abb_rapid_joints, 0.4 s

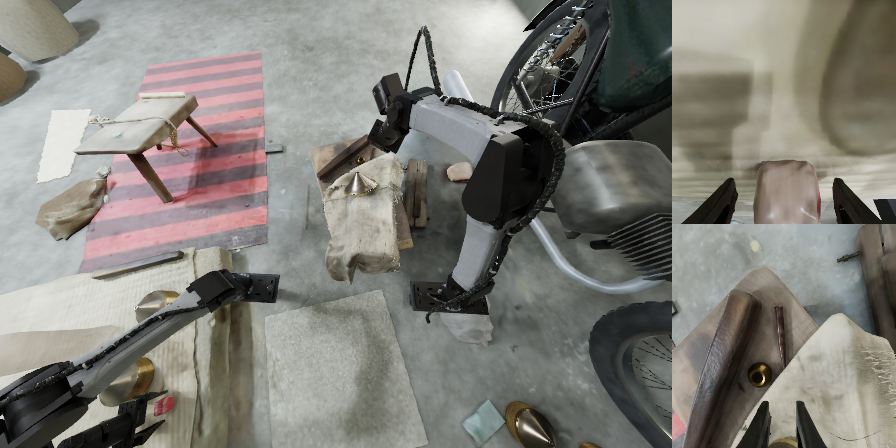R joints 26 120 103 -46 8 48, 471 -106 394, 46 7 -88, -34 -91 -25, 20. L joints 143 154 109 -58 -9 35, -352 544 147, 7 -25 -96, 96 28 0, 69. Camera -39 5 884, 40 4 -92, 5 -100 -3
T_ROB_R: MoveAbsJ [26.2,120.0,103.3,-46.5,8.2,47.8], vmax, fine, tool0;
T_ROB_R: g_MoveTo 20.4;
T_ROB_L: MoveAbsJ [142.7,153.7,109.0,-57.6,-9.0,35.4], vmax, fine, tool0;
T_ROB_L: g_MoveTo 69.0;

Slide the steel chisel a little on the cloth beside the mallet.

T_ROB_R: g_MoveTo 21.2;
T_ROB_L: MoveAbsJ [142.7,152.7,109.6,-59.9,-8.7,35.5], vmax, fine, tool0;
T_ROB_L: g_MoveTo 70.4;
